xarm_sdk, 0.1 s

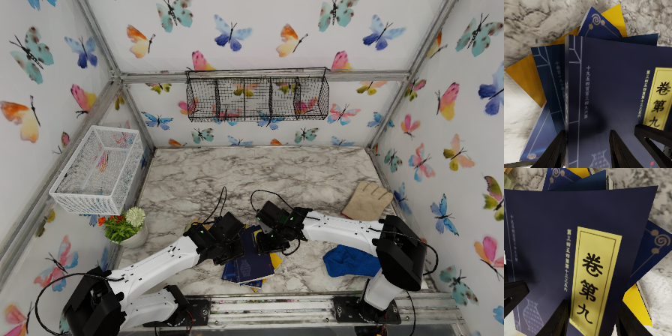R 178 22 75, 0 39 -92, 26 -89 -37, 43. L 165 114 85, 21 -32 -93, 25 -90 36, 42. Camera -122 64 878, 64 -1 -77, -2 -100 0
right.set_servo_cartesian([178.4, 22.3, 74.6, -158.0, -6.1, 14.1])
right.set_gripper_position(392)
left.set_servo_cartesian([165.3, 113.7, 84.7, 158.7, -6.1, 18.0])
left.set_gripper_position(383)

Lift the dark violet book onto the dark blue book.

right.set_servo_cartesian([193.3, 34.3, 80.3, -157.0, -12.3, 11.5])
right.set_gripper_position(381)
left.set_servo_cartesian([167.0, 119.1, 81.0, 157.9, -8.5, 21.6])
left.set_gripper_position(378)
